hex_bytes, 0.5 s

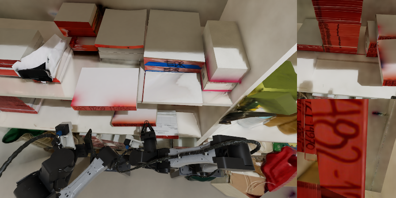R 2 716 255, -12 15 98, -14 -98 13, 33. L -261 592 178, -3 42 91, 100 -1 4, 83. Camera 887, 1 87 48, 100 -1 0

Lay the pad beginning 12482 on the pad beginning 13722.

8057F47FD7F27ED7FFFFF8008008008008008001B6
